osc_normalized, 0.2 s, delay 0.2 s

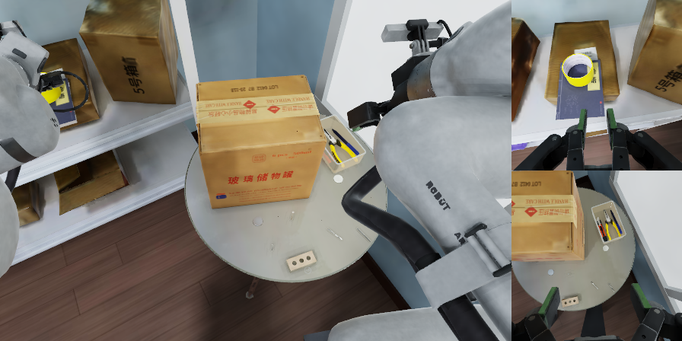R 352 -289 398, 47 -1 -88, -2 -100 0, 91. L 659 386 305, 72 18 -67, 22 -98 -2, 30. Camera 8 2 838, 54 -11 -84, -18 -98 1

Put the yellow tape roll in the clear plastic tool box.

[0.000, 0.000, 0.000, 0.000, 0.000, 0.000, -1.00, 0.156, 0.056, -0.037, 0.002, -0.043, 0.028, 0.34]
